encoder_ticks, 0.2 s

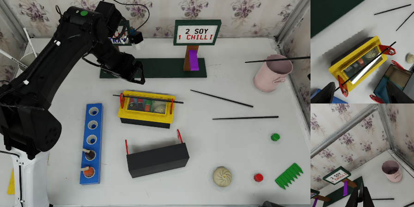R joints -19 54 60 -22 -13 28, 323 -370 359, 97 -7 -24, -19 -83 -52, 6. L joints -21 129 130 -80 27 11, 412 65 167, -1 -47 -88, -57 -72 39, 80. Camera 8 -9 717, 49 0 -87, 0 -100 0
1836,2659,2736,1798,1901,2367,6,1806,3520,3524,1137,2351,2174,80

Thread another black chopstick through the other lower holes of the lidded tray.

1759,2656,2656,1723,1617,2548,0,1806,3520,3524,1137,2351,2174,80
